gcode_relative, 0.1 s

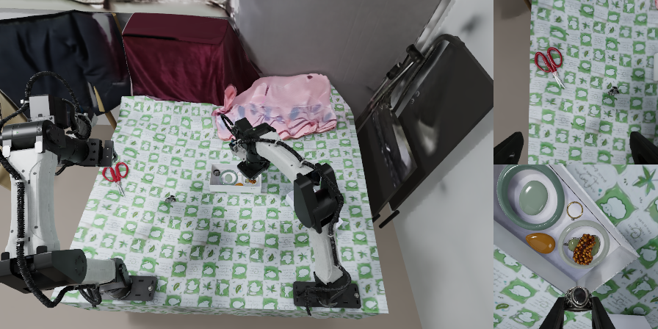R 371 -79 88, 11 0 -99, 70 -71 8, 24. L 279 355 297, 45 -1 -89, 2 -100 2, 94. Camera -148 -49 932, 55 0 -83, 3 -100 3

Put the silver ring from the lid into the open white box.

T1 G91 G1 X4.1 Y13.1 Z-1.1 A0.1 B-0.1 C-0.3 S11.3
